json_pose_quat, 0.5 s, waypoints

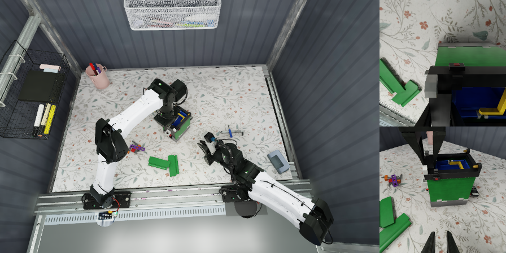R 195 -119 134, 68 64 -36, 69 -73 0, 14. L 297 20 138, -1 0 -100, 75 -66 -1, 21. Camera -146 -48 965, 46 -3 -89, -5 -100 0
{"right": {"position": [0.195, -0.119, 0.134], "rotation": [0.209, -0.766, -0.305, -0.526], "gripper": 0.014}, "left": {"position": [0.297, 0.020, 0.138], "rotation": [0.002, -0.912, -0.411, 0.004], "gripper": 0.021}}

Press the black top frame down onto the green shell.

{"right": {"rotation": [0.208, -0.768, -0.308, -0.521]}, "left": {"position": [0.297, 0.018, 0.128], "rotation": [0.011, -0.912, -0.411, -0.012], "gripper": 0.011}}
